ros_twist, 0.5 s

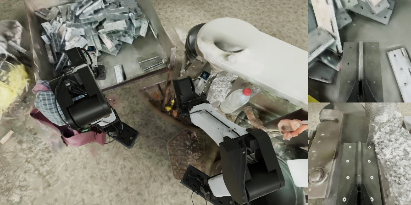R 324 0 73, 75 -6 -66, -7 -100 2, 7. L 185 460 37, 48 30 -83, 53 -85 0, 7. Camera -46 -4 756, 30 19 -93, 53 -85 0

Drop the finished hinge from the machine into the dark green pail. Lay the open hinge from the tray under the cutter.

right_twist: {linear: {x: -0.108, y: -0.026, z: 0.111}, angular: {x: -0.05, y: 0.06, z: -0.06}}
right_gripper: {position: 0.000}
left_twist: {linear: {x: 0.066, y: -0.151, z: 0.125}, angular: {x: -0.02, y: -0.02, z: -0.33}}
left_gripper: {position: 0.000}
